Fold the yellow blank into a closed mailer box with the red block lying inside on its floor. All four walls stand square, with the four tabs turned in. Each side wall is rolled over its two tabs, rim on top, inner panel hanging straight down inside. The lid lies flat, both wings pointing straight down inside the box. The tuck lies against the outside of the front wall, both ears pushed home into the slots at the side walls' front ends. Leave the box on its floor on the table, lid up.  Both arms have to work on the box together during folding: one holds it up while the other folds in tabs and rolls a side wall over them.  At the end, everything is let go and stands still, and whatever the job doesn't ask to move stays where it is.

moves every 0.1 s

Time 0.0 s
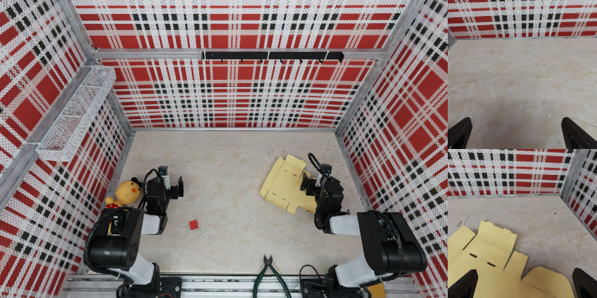C551 R597700374515530594599493487095 L442704374502535594600503496095

L515500501496503498460
L530500503492506496460
L542499505488509494460
L543496506487508493468
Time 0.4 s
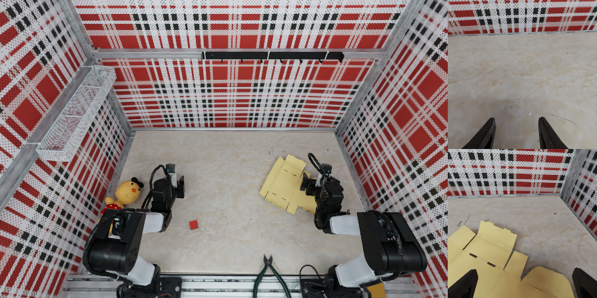C551 R597700374515530594599493487095 L451704375511540591599500488039

L542500504485507493478
L541505500483507493493
L542507499482508493500
L542507499482508493500
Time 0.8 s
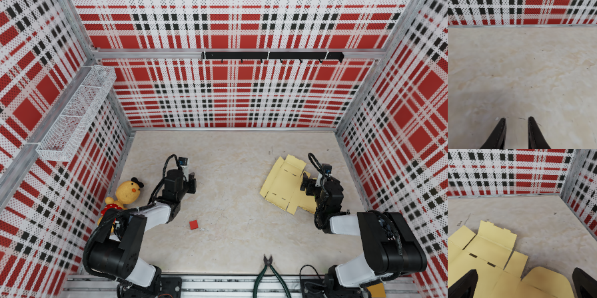C551 R597700374515530594599493487095 L465702377522549584598492480025

L543508499481509493500
L544512498480509494500
L544513497480509494500
L544513496480509494500
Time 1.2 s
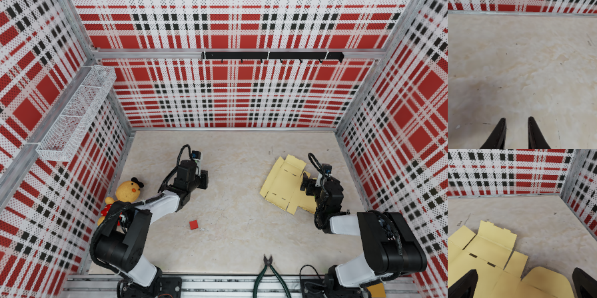C551 R597700374515530594599493487095 L480701379533559574594483472025

L545511496480510493500
L545510497480510493500
L545509496481510493500
L545508495481510493500
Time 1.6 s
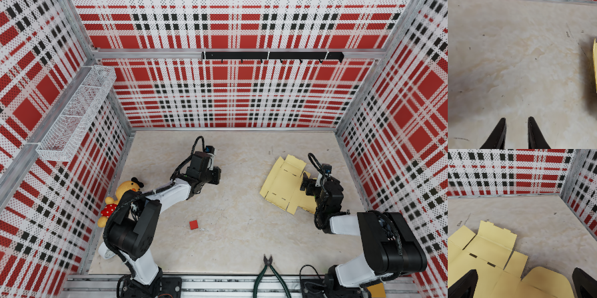C551 R597700374515530594599493487095 L495702381544566561590472465025

L546508494480510494500
L545507495480510494500
L545507494480510494500
L544509493480511494500
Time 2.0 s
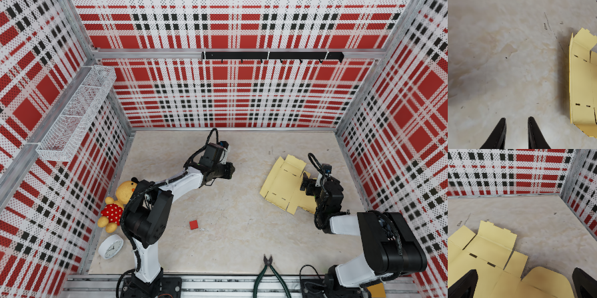C551 R597700374515530594599493487095 L510702382554570547584461461025

L544509492480511494500
L545509492480511494500
L544508491480511494500
L541507490480510495500
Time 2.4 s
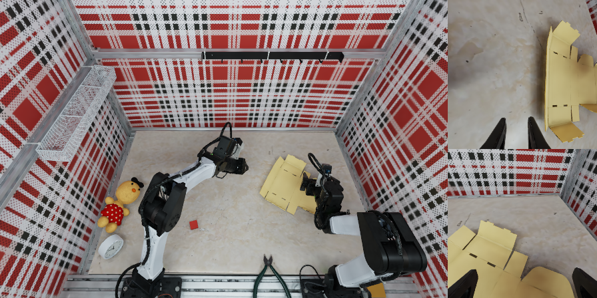C551 R597700374515530594599493487095 L525702384563571531576451458025

L529508489483508496500
L523508488484507497500
L519508488485506498500
L520506491487506498500
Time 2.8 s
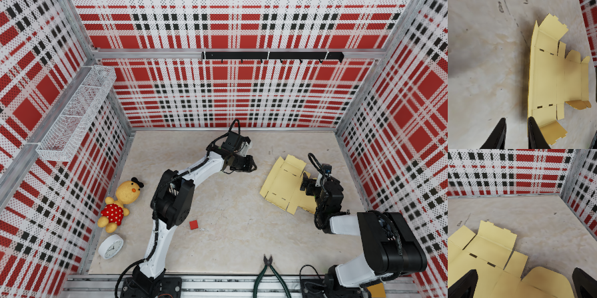C551 R597700374515530594599493487095 L533702384567571520572443459025

L518507491488505498500
L515508489489505499500
L512508490490504499500
L510508491491504499500
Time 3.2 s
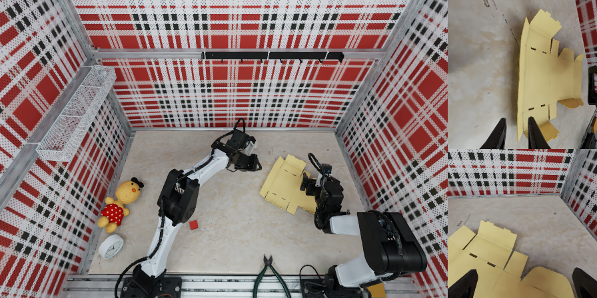C551 R597700374515530594599493487095 L538702384569571513569440460025

L509507492491503499500
L510506493491503499500
L510506493492503500500
L507507492492503500500
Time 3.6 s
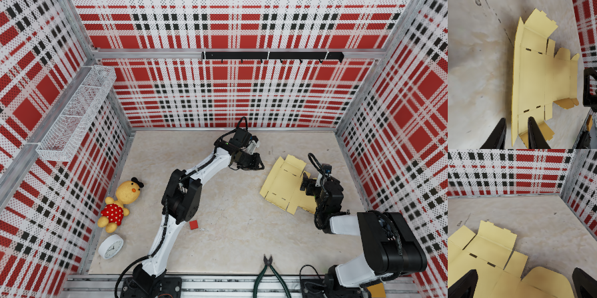C551 R597700374515530594599493487095 L541702384571570510567438460025

L503508491493502501500
L501508491494502501500
L501507492494501500500
L501507493495501500500
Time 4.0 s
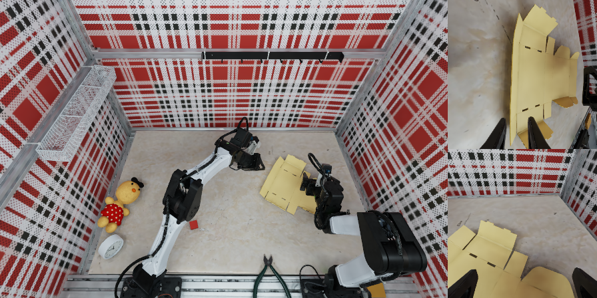C551 R597700374515530594599493487095 L541702384571570508567437461025

L501507493495501500500
L501507494496501501500
L501506495497501501500
L501503498
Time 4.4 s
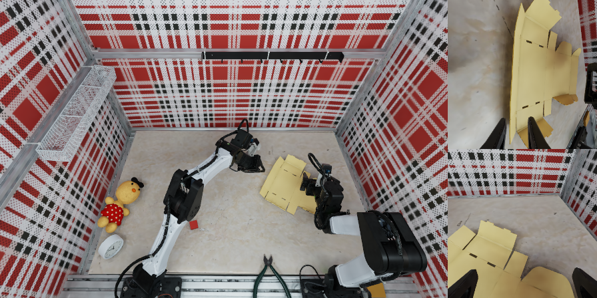C551 R597700374515530594599493487095 L541704382570571505567436463025

hold
L500496502
L500497502
hold
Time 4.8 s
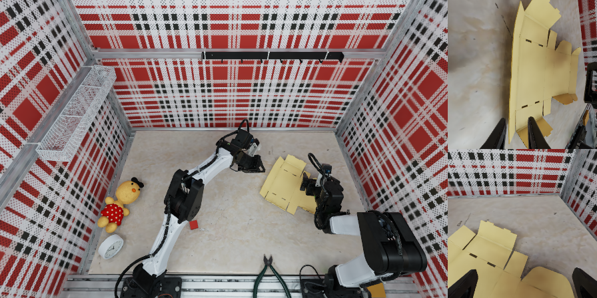C551 R597700374515530594599493487095 L541704382570571504567436463025

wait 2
L505512504
L511526507
L511528507
L512534507
L512530507
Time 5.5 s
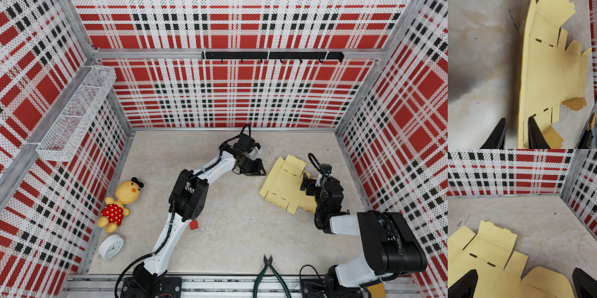C551 R597700374515530594599493487095 L544713383570572503567436463025

L513525510
L510517509
L506508507
L503501505
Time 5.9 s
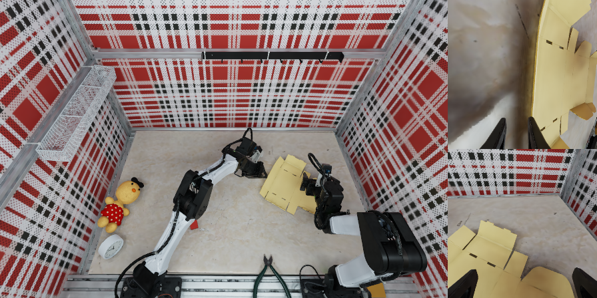C551 R597700374515530594599493487095 L546719384570571503567436463025

L502498505
L502499504
L507503502
L510506501
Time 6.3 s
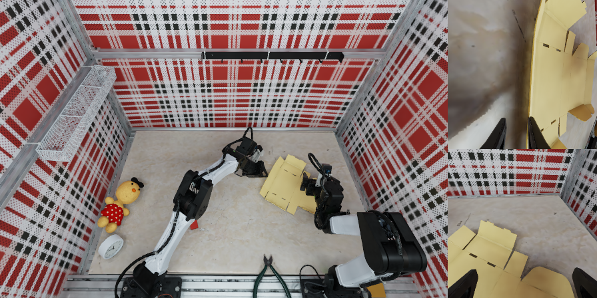C551 R597700374515530594599493487095 L548719385571570504566435462025

L512508499
L510510499
L507510499
L505508501
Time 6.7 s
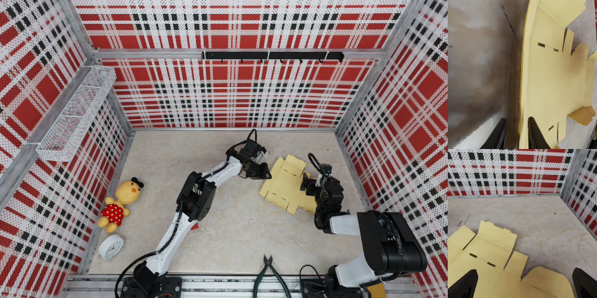C551 R597700374515530594599493487095 L551720383571570503566435462025

L505507501
L506507501
L506508501
L504508500
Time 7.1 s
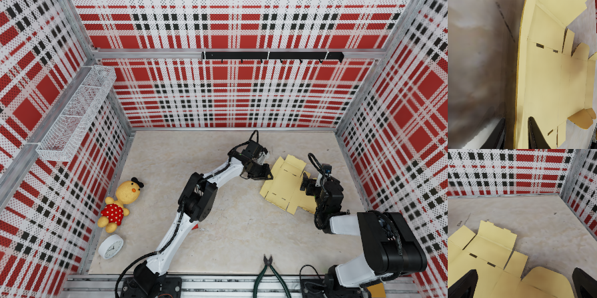C551 R597700374515530594599493487095 L553721383571570504566435462025

L501506501
L499505502500499501476
L498505503500499501476
L498505503500500501492
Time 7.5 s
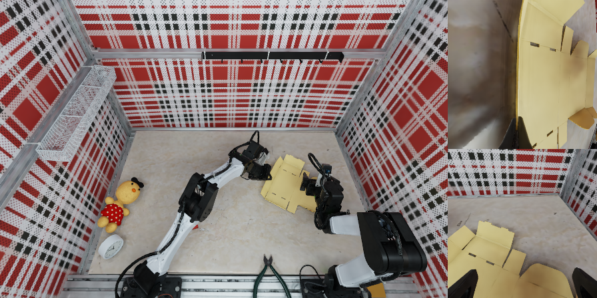C551 R597700374515530594599493487095 L554721383571570504566435462002

L498505502
L498505500
L498504499
L498504499
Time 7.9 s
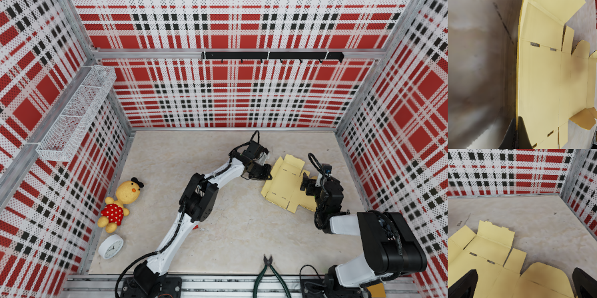C551 R597700374515530594599493487095 L554722383571570504566435462002

L498503499
L498503499
L499502499
hold
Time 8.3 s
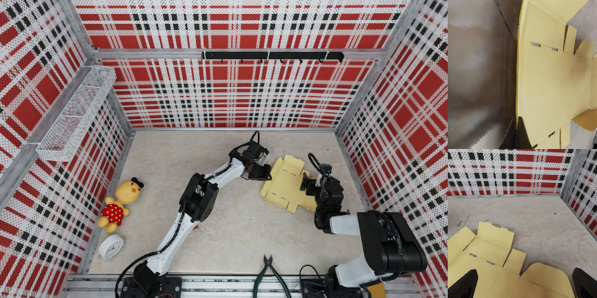C551 R597700374515530594599493487095 L554722383571571504566436461002

hold
hold
R493500498497500504460 L490502491499492504499
R486501496494500507460 L480503484498485508499
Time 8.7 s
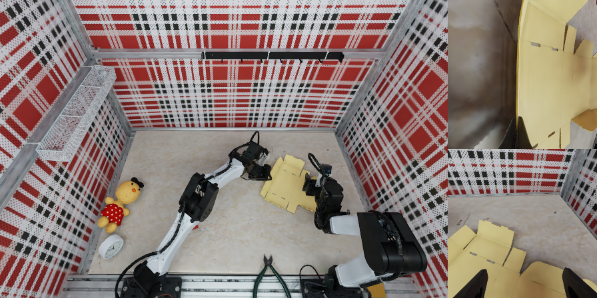C551 R597701374514532594599494487066 L553723382571570505567436462002

R481500495491501510460 L471502477499479511499
R479497496490502512462 L467502475500475513499
R481497497490503513472 L466502476500472513499
R483501495488504513491 L464503478500471512499
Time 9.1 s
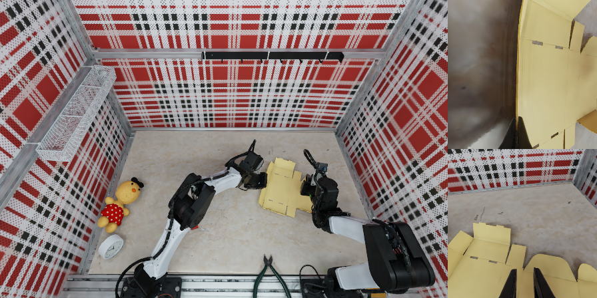C551 R589700372509541591599504489018 L546722373561577519578444473002

R483504494487504513500 L463503480500470512499
R482504493487504513500 L462503480500469513499
R481502493488504513500 L462503479499469513499
R481501493488504513500 L461503478499469513499
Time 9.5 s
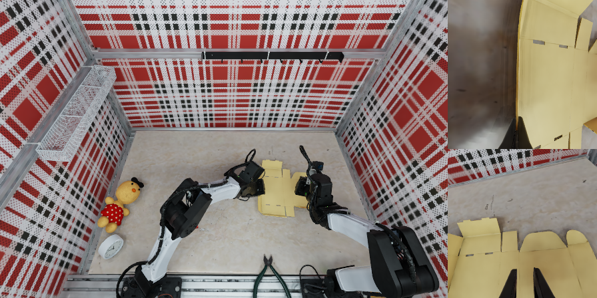C551 R582702371504552585598514487018 L539722367547581534588452493002

R481499493488504513500 L461503476498470514499
R481498494488504513500 L460503475497470514499
R480497493488503514500 L459503474496471515499
R479497492488503514500 L458503472496471515499
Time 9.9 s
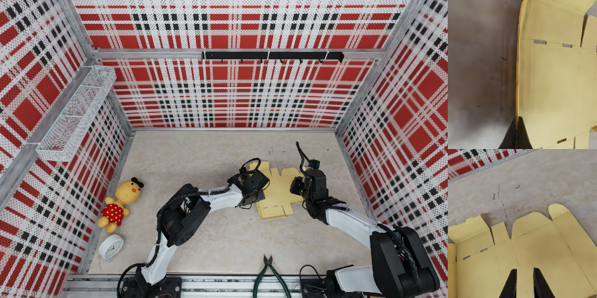C551 R576702369499562579596524483018 L533722361529585543591461516002

R478498492488503514500 L457502471495471515499
R477498492488502514500 L456502470494471515499
R477499492488502514500 L455502470493471515499
R477500492488502513500 L455501470492472515499
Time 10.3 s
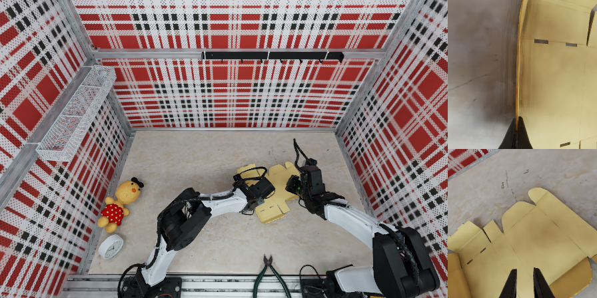C551 R570702367491568572591534479018 L526722355511589545587470538002

R476502492487502513500 L456501470491472515499
R476503492487502513500 L457501471491471515499
R476503492486502513500 L460501473491471514499
R476502492487502513500 L463501476492472514499
